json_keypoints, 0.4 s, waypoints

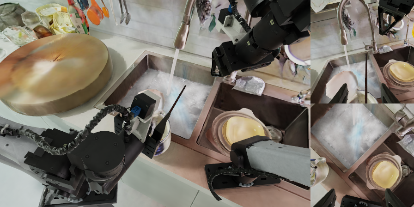R 183 -187 418, 45 11 -89, 23 -97 -1, 70. L 90 -2 390, 79 -61 -8, -61 -77 -18, 48. Camera -165 11 722, 64 -2 -77, -8 -100 -3
{"right": {"points": [129.1, -200.4, 524.2, 172.8, -143.0, 418.2, 193.8, -230.6, 417.7]}, "left": {"points": [-5.3, 71.0, 400.2, 68.7, -28.2, 384.3, 110.5, 24.5, 396.5]}}

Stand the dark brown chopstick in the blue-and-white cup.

{"right": {"points": [129.6, -200.2, 524.8, 172.9, -142.9, 418.6, 194.1, -230.5, 418.2]}, "left": {"points": [-5.4, 70.1, 407.5, 68.8, -29.2, 391.7, 111.0, 24.7, 403.8]}}
